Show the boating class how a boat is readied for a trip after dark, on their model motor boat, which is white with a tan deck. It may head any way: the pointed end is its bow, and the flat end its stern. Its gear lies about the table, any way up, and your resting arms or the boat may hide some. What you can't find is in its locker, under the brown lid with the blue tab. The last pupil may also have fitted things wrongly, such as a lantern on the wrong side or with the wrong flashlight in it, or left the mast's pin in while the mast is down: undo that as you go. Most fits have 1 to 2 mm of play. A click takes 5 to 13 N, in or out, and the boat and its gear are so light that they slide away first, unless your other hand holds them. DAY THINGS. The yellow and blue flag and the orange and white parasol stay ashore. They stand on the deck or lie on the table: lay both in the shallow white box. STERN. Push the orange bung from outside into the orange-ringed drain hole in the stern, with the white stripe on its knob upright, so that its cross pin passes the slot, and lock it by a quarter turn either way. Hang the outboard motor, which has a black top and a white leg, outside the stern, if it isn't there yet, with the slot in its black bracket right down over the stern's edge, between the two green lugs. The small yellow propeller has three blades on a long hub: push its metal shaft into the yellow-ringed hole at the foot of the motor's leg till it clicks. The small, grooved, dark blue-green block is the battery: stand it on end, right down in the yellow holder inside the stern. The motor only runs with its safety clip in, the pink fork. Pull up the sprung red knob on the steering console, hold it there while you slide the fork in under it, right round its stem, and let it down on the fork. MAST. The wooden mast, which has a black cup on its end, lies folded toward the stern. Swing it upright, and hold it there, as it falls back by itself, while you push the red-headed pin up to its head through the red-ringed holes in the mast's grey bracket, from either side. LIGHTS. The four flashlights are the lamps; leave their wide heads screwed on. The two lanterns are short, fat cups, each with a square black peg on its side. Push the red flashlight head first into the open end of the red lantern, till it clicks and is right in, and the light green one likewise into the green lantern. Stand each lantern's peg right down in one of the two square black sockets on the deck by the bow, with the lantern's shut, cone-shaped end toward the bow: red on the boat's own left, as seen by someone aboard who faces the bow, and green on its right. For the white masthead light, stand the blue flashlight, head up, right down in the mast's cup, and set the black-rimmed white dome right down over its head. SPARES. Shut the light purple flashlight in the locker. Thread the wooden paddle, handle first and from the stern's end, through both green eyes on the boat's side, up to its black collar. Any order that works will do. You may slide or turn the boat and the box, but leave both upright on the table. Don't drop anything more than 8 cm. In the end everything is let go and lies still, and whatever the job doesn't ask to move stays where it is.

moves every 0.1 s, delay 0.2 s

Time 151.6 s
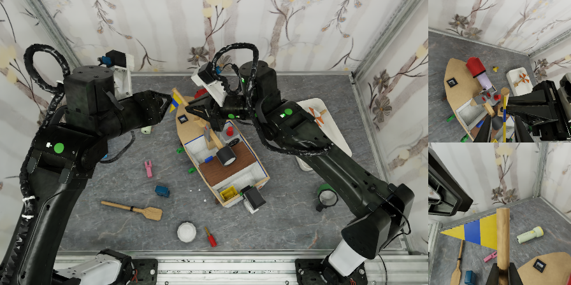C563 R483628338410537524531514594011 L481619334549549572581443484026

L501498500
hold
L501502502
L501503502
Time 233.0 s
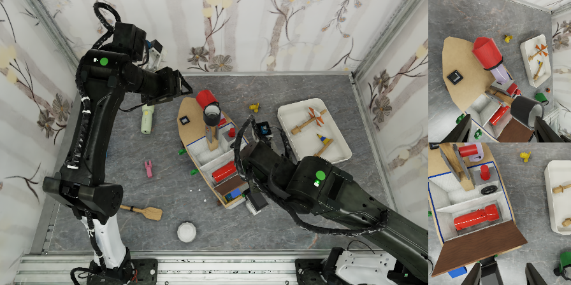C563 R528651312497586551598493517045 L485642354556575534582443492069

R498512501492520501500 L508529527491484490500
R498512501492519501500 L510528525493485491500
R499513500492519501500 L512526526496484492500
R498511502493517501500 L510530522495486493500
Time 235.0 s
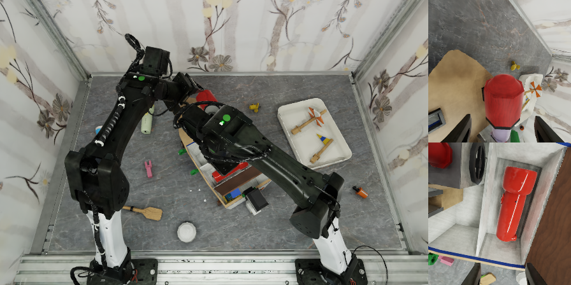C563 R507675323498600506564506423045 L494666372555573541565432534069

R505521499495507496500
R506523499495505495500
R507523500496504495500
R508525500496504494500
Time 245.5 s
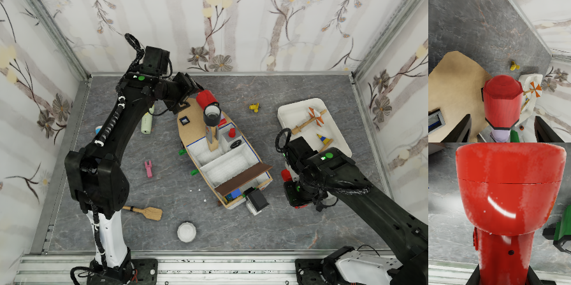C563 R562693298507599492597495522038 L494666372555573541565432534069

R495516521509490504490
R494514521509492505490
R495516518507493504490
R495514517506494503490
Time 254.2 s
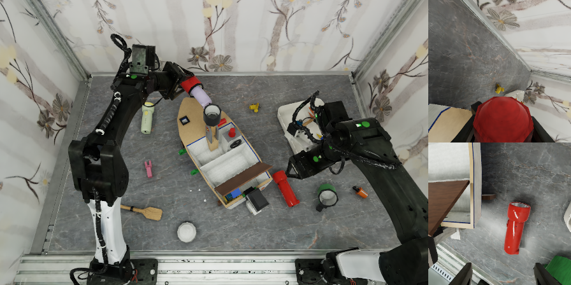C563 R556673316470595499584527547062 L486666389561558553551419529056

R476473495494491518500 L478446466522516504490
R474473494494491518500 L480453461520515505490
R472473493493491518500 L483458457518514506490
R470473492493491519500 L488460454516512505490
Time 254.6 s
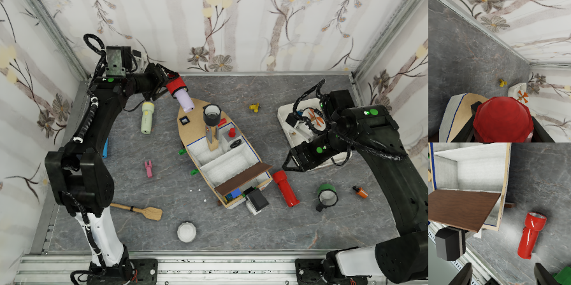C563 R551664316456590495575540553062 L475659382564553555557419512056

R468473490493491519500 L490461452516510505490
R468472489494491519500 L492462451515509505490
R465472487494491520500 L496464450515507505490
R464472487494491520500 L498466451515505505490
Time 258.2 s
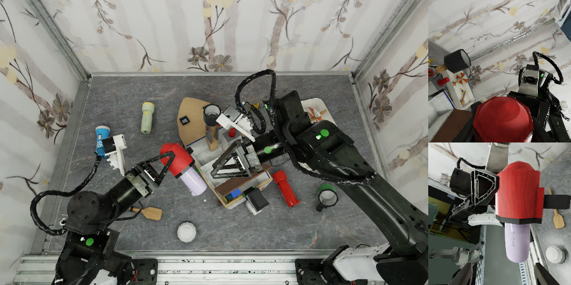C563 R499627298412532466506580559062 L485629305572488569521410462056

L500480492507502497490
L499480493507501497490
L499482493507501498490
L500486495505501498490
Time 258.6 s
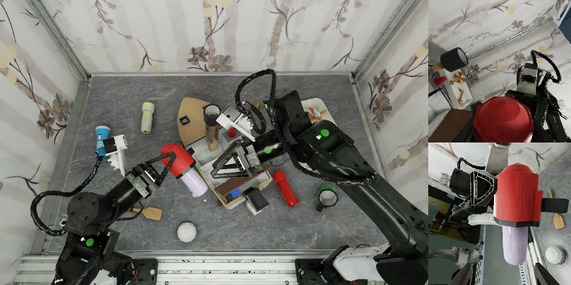C563 R499627298412532466506580560062 L485628305572486568520410461056

L500490497503501499490
L500493499
L500495499
L500496499
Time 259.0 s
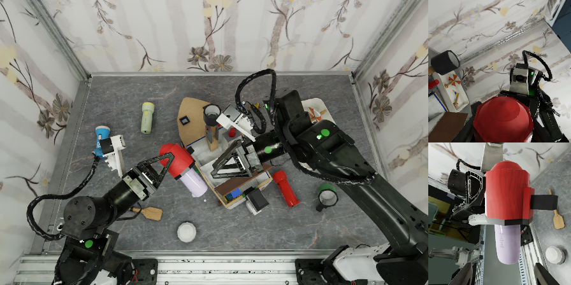C563 R499626297412532466506580560062 L485625303573482566518411457056

hold
hold
hold
hold
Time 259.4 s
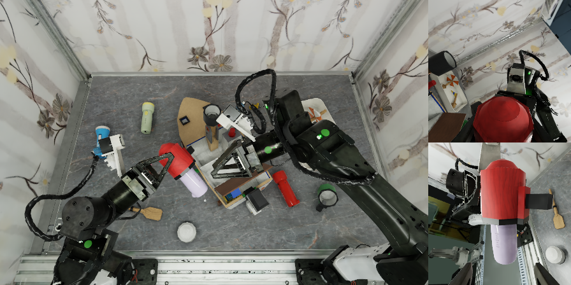C563 R499626297412532466506580560062 L485624303573481566517412456056

hold
R489505497501501502500
R481508495503501503500
R477511493504502504500
R479507495505503505500
R486500499505504505500
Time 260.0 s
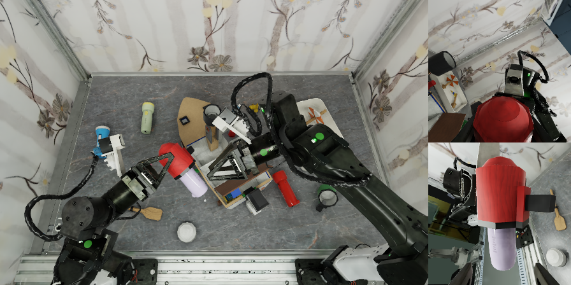C563 R496629296412532465505580560062 L485624303573481566517412456056

R488496501505504505500
R489496500504503503500
R490498498502502502500
R491500497
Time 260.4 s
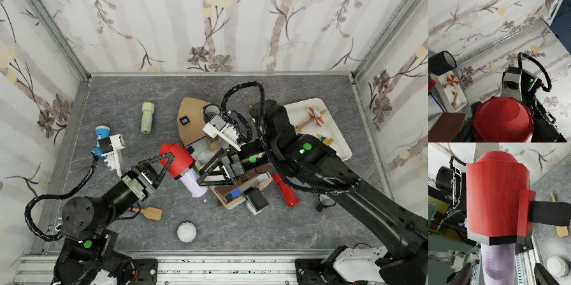C563 R491631295411530467504578562062 L485624303573481566517412456056

R491502498
R490504499
R491506499
R493507501
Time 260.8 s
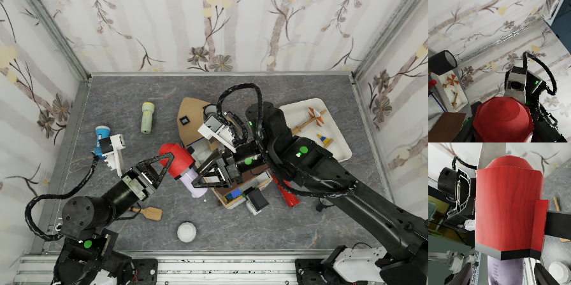C563 R488630293410530467502577564062 L485624303573482566517412456056

R495508502
R497507503
R497508502
R497508502
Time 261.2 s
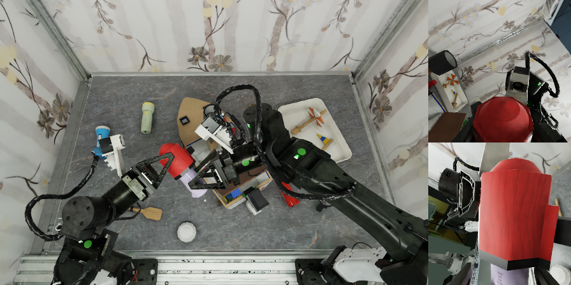C563 R487629293410529468502577564062 L485624303573482566517412456056

R497508502
R498507501
R498504501
R499502501
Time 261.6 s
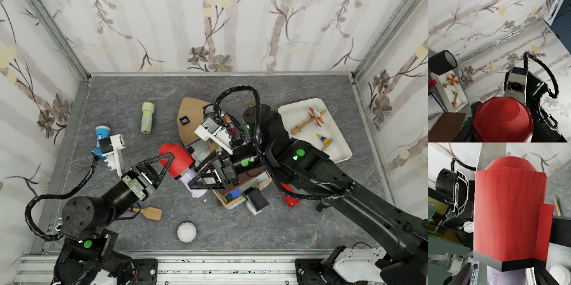C563 R487630293410530468503577564062 L485624303573482566517412456056

hold
hold
R500501500500500500460
R500501500500500500460
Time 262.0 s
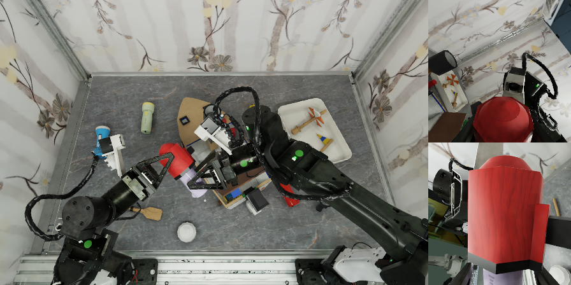C563 R486631294410530469503577563062 L485624303573482566517412456056

R500501500500500500460
R500501500500500500463
R500501500500500500463
R500501500500500500463
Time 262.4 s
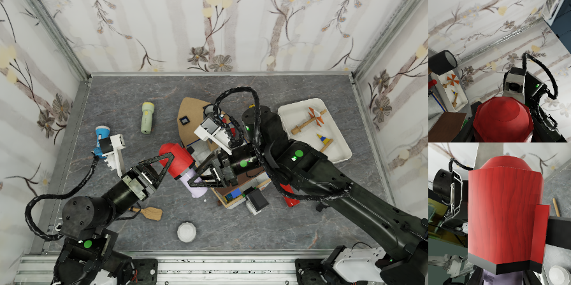C563 R486631294410529469503577564037 L485624303573482566517412456056

hold
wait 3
R503502499
R505503498
R507504495
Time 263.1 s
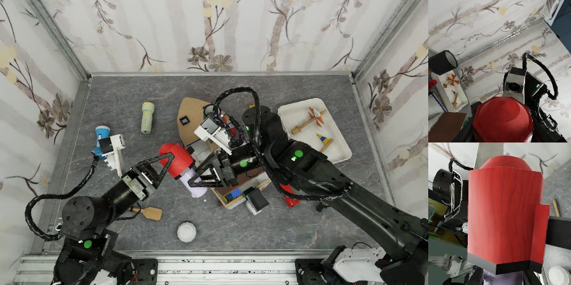C563 R486631294409529469503577564037 L485624303573482566517412457056

R509505493
R511505491 L500497500
R512505490 L500496500
R513506489 L499496501
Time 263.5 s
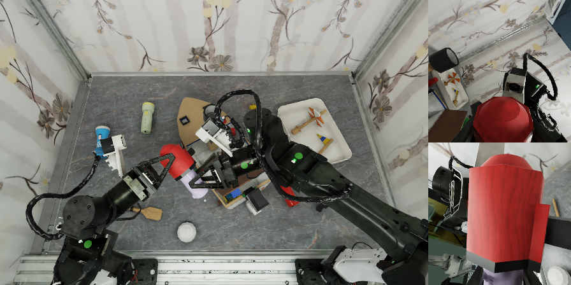C563 R487633293409528469502576565037 L486625302575484565517411457056

R514506489498501497490 L497496503502497499490
R515508488497501497490 L496496504502496499490
R516509486497501497490 L494495505502495499490
R517510485496500497490 L494496505502495499490
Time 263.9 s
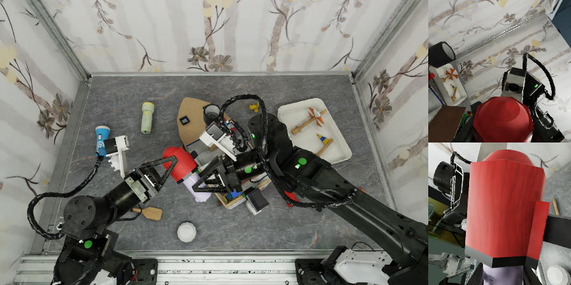C563 R489633291409528470501575566037 L487625301576484562516411457056

R517510485496500496490 L494496505502496499490
R517509486496500496490 L496497503502497499490
R516509486496500496490 L498499502
R515509487496500497490 L502502499
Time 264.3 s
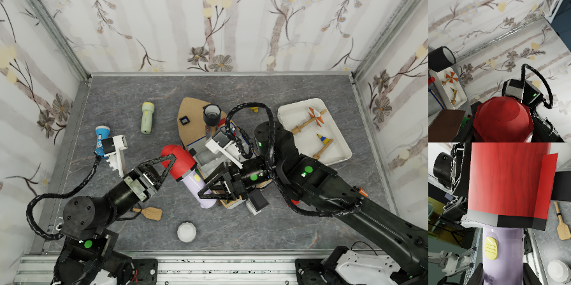C563 R492636288409528471502575566037 L485624303573481566517412456056

R513508489496500497490 L505505497499503502490
R511504491497500498490 L507509496497505502490
R510495491 L507513497495505503490
R510490491502499503490 L506513497495504503490
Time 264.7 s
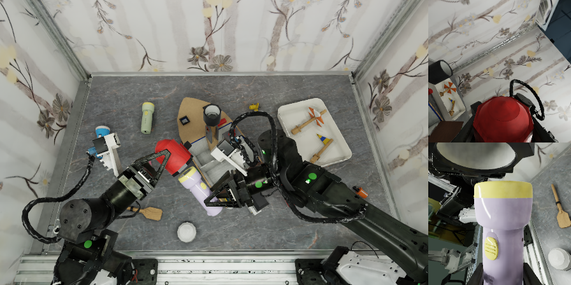C563 R495641285410531470505578563038 L484621303570477567517413453056

R509489492503500503490 L505513498495504503490
R507489495503500503490 L504511499495503503490
R505488496503499503490 L503508500497502502490
R504488498502500503490 L502505500
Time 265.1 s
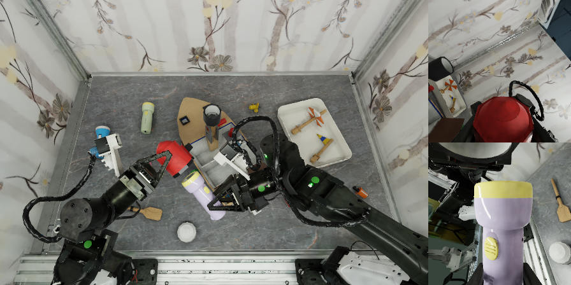C563 R497642283410531469506578562038 L485622303572479566517413454056

R504488497502499503490
R504488497502499503490
R503489497502499503490
R502491497
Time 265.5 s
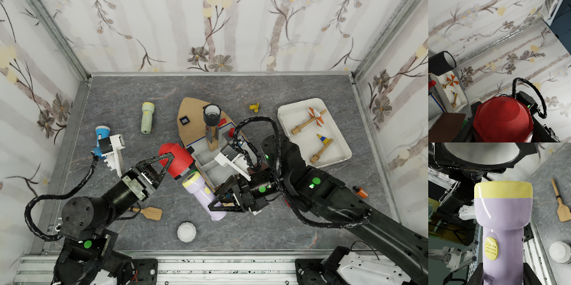C563 R497642283410531470506578562038 L485624303573481566517412456056

R501494498
R500497499
R500497499
R500497500
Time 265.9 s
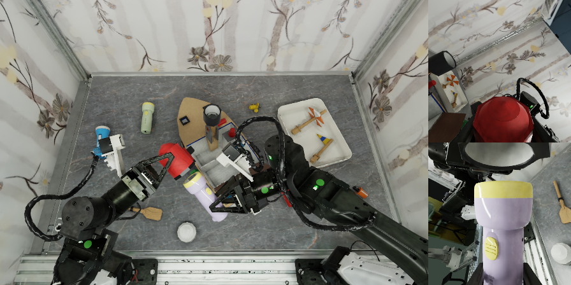C563 R498640282410530469504577563038 L485624303573481566517412456056

R500498500
R500498501
R500498501
R500498501
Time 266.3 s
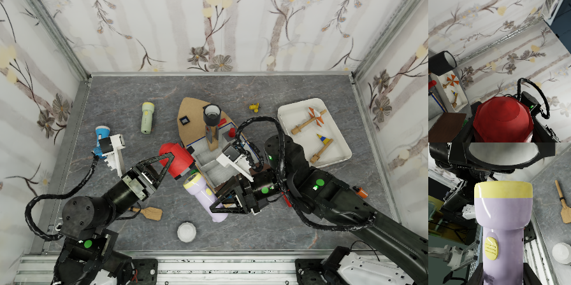C563 R498640282410529469503578563038 L485624303573482566517412456056

R500498501
R500498501
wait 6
R514492499507501497490
R529483498514502495490
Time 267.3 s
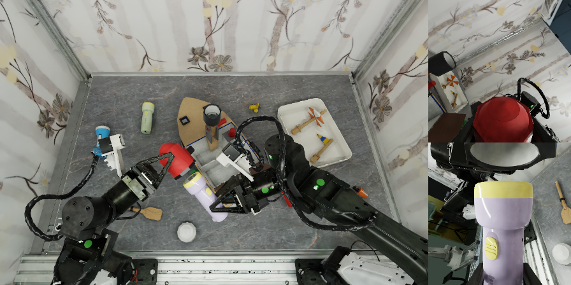C563 R498639282410529469503577563038 L485624303573481566517412455056

R538479500520503492490
R540485500523502489490
R536502503521500485490
R533516506518499481490
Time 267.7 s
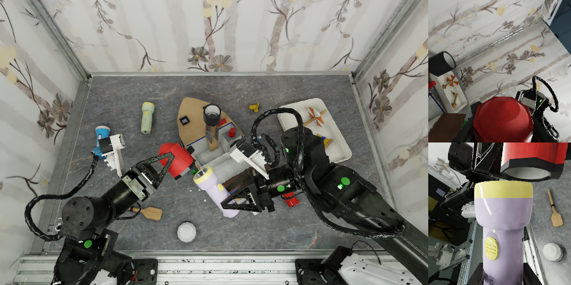C563 R505630282409534476505566575038 L485624303573481566517412455056

R530524509517497479490
R527526511517495479490
R524529513517493479490
R523530515516492479490
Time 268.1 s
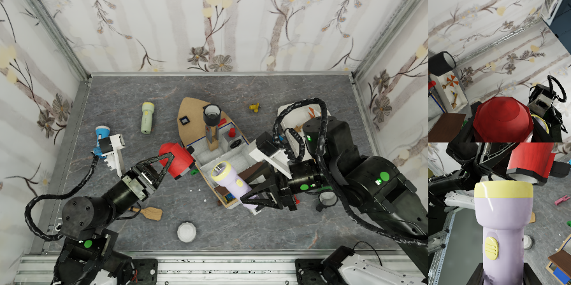C563 R514627284413548487512545588038 L485624303573481566517412455056

R520531516516490478490
R518532518515489478490
R515535520514487479490
R514537522513486479490
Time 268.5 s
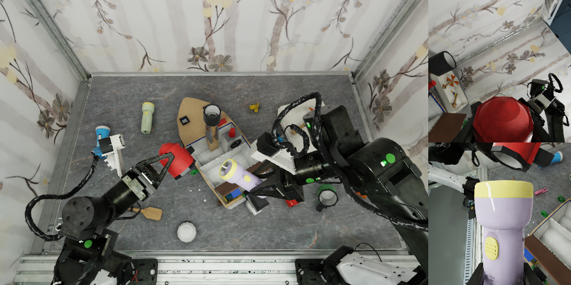C563 R520632289424564493511525596038 L485624303573481566517412455056

R510539523512484479490
R507540523511483479490
R504541524510482479490
R503543524509481480490
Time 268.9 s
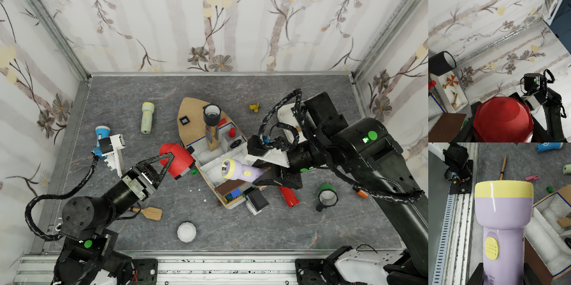C563 R522640297436577495501507600038 L485624303573481566517412455056

R501544526507481480490
R498545525506479480490
R499535515503484485490
R498535513501484485490
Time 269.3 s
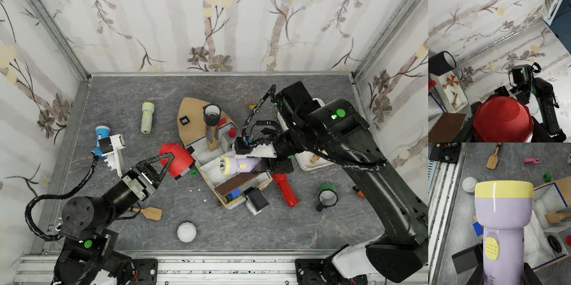C563 R522651306450587496485496599038 L485624303573481566517412455056

R498536514501484485490
R496532512500486486490
R496538512498486486490
R497537509497487486490
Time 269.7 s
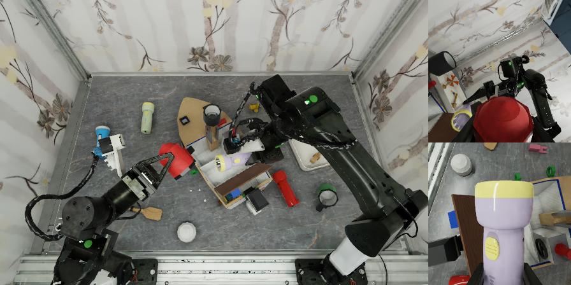C563 R520658314460592496469491595038 L485624303573481566517412455056

R496534510497487487490
R498531504496490488490
R501530498495492490490
R503528494494494491490
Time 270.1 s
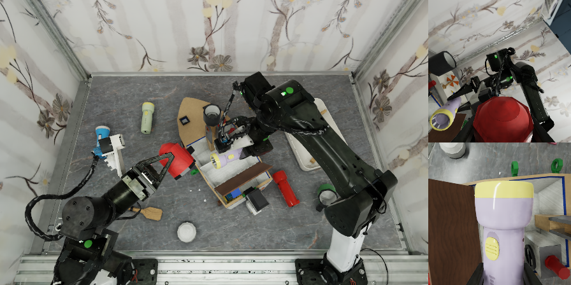C563 R517666321468594495457491590038 L485624303573481566517412455056

R502527494494496492490
R502528493494497492490
R501527494494497492490
R501527494494497492490
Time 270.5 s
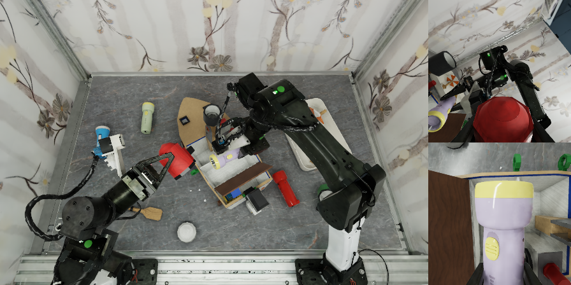C563 R517670322471595494453491588038 L485624303573481566517412455056

R501529494493497492490
R501529494494498493490
R501524494494498493490
R502520492495499494490
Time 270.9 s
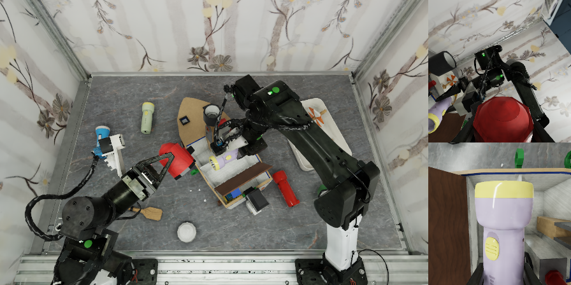C563 R517673323472596493451493587038 L485624303573481566517412455056

R503520491494499493490
R503519490494499493490
R504519490493499493490
R504519490493499493490
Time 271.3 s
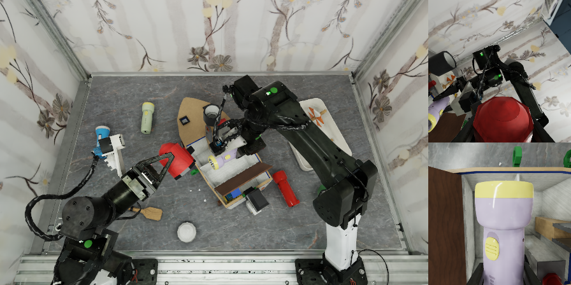C563 R516673324472596494450492586038 L485624303573481566517412455056

R504517490494499494490
R505512492495500495490
R505506493497500497490
R503502496
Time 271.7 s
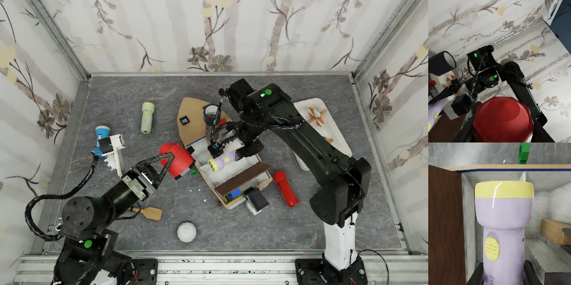C563 R516677323476597490449496586038 L485624303573481566517412455056

R502501498
hold
hold
hold
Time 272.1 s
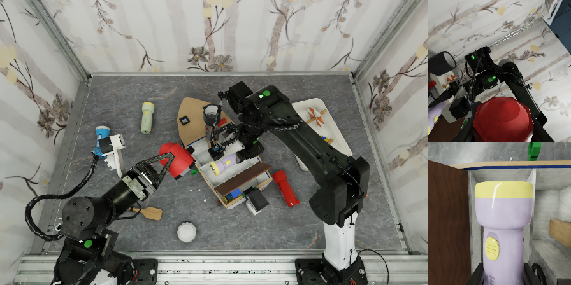C563 R517678322478597488449499586038 L485624303573481566517412455056

hold
R499506500
R499513500
R499522500
R497521503
R495513506504500503490
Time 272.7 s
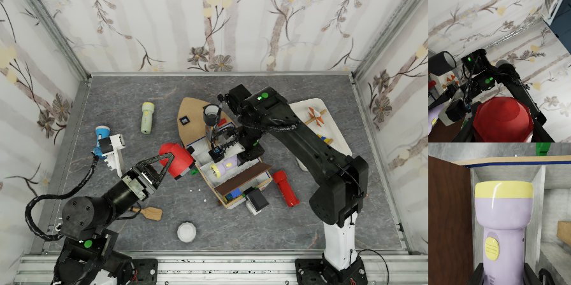C563 R518682320480597485449503586037 L485624303573481566517412455056

R493507509505500504490
R493504509505500504490
R495506507504500504490
R496505505504500503490
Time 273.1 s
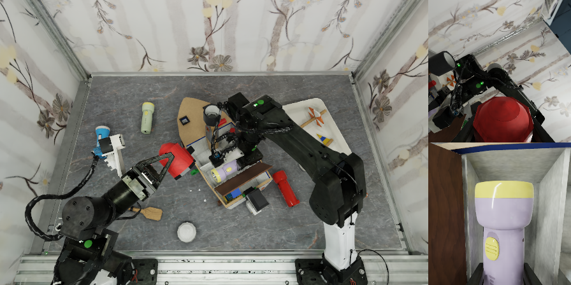C563 R518689320481597484449504586037 L485624303573481566517412455056

R496504505504501503490
R495502506504501503490
R495501506504500503490
R495501505504500503490
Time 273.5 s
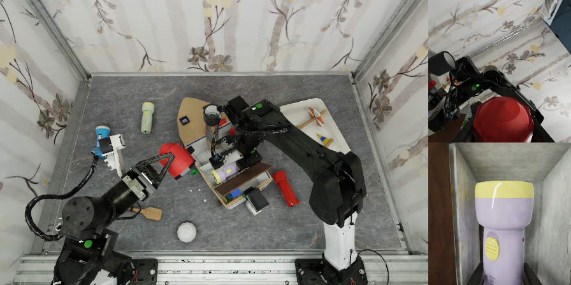C563 R518693320481597484449504586037 L485624303573481566517412455056

R496502504503500503490
R497500504503500503490
R497499503502500502490
R497499503502500502490
